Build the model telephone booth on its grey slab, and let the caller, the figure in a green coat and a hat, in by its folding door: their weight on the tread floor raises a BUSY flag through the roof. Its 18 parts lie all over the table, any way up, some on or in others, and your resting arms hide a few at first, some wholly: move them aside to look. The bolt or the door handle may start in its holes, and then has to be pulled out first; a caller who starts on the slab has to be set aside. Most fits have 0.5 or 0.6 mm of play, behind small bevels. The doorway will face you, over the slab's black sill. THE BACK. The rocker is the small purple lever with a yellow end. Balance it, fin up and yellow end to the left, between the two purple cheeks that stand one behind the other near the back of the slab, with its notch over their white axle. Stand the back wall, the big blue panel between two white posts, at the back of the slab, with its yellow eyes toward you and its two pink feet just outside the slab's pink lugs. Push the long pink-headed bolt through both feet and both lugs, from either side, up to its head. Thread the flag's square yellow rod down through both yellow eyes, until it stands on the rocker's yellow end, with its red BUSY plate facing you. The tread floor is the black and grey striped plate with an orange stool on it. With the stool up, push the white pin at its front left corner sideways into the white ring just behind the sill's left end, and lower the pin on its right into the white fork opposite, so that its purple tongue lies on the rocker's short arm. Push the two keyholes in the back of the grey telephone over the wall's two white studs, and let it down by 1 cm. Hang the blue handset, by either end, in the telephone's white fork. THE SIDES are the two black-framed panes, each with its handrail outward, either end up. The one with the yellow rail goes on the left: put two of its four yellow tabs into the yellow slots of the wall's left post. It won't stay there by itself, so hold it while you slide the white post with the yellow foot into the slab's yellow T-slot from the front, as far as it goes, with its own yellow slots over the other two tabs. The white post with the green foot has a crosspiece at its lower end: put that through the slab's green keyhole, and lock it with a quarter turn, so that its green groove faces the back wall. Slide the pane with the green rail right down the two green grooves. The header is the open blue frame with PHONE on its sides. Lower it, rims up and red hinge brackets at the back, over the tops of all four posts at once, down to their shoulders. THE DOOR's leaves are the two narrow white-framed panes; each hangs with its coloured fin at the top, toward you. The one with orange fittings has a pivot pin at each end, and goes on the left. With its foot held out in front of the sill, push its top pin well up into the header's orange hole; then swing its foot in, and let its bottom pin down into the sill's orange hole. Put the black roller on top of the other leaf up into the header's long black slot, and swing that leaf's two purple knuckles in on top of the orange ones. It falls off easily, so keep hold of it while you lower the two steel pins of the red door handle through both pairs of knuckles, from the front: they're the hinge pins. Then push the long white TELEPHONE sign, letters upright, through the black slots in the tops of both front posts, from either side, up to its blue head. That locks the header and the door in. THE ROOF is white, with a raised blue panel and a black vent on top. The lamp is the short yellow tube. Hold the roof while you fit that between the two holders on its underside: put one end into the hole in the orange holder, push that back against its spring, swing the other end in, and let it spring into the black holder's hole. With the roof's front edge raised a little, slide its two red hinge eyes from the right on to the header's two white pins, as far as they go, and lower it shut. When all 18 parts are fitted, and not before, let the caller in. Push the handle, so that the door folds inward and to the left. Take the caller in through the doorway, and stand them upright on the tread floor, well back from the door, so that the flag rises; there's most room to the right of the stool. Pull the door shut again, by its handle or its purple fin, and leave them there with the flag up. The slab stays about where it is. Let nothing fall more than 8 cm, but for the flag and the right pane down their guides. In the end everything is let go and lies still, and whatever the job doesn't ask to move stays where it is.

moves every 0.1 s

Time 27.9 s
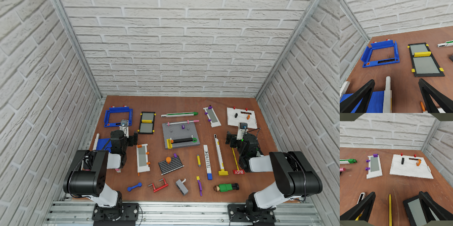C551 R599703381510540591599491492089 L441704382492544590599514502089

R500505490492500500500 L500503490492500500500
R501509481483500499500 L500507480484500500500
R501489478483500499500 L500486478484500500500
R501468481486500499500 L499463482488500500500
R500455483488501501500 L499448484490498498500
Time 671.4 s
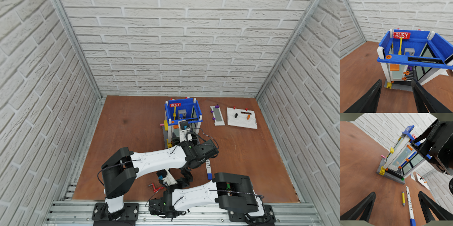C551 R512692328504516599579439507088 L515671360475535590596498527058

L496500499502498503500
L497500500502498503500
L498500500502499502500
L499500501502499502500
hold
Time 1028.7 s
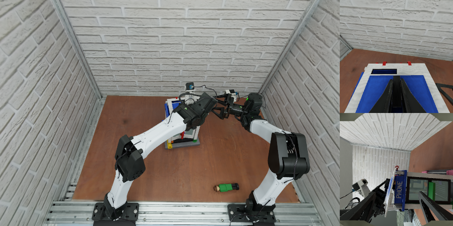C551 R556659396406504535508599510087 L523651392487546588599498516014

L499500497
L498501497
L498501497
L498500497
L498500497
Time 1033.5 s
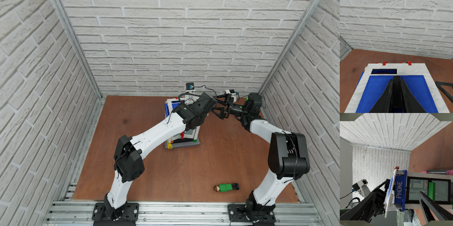C551 R556659396406504535508599510087 L523651392488546588599499514014

L494500499499499500490
L493500499
L493499498
L493499498
L493499498
L493499497
L492499497
L492499496
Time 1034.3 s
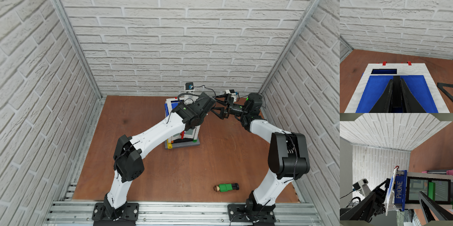C551 R556659396406504535508599510087 L522651392488546588599499514014

L493499496
L494500497
L494500497
L495500497
L495500497
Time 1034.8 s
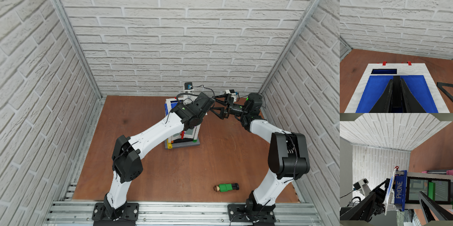C551 R556659396406504535508599510087 L522651392489547588599498514014

L495501497
L495501498
L496501498
L496501499
L497501499
L497501499
L497500499
L500500500500500500490
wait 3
L502500500
L504500500
L506501500500499501490
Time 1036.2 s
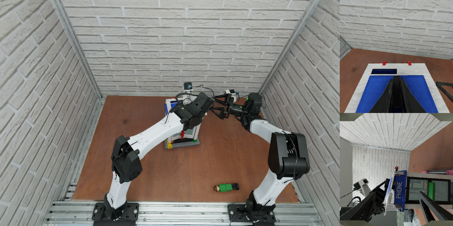C551 R556659396406504535508599510087 L522651391489547588599497514014

L508501500
L510501501
L514503503502499502490
L513503504503499502490
L512503504503499502490
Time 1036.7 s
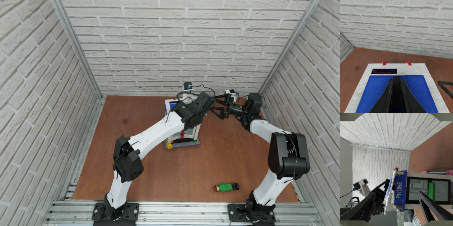C551 R556659396406504535508599510087 L520651390486549586599500516014

L510502504
L511502504
L511502504
L512503504
L512503503
L512503503
L512503503
L510502505
